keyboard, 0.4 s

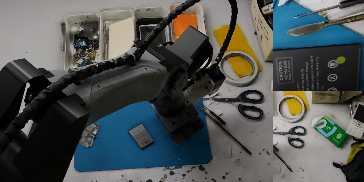R 286 382 272, 1 87 48, 100 0 -1, 93. L 52 673 300, 18 98 8, 49 -2 -87, 88. Camera 704, -4 88 48, 100 4 0

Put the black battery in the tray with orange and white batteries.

L> d1 f11 w1
